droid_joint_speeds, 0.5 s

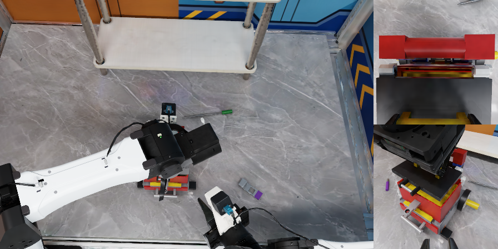R joints 94 35 21 -20 54 29, 123 -94 160, 77 54 -34, 57 -82 1, 18. L joints -63 106 98 -74 -24 -61, 227 1 160, 41 8 -91, 0 -100 -9, 61. Camera -43 -40 890, 43 -1 -90, 2 -100 2

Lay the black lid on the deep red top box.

[0.00, 0.00, 0.00, 0.00, 0.00, 0.00, 0.80, 0.00, 0.02, -0.06, 0.06, 0.01, 0.00, 0.49]
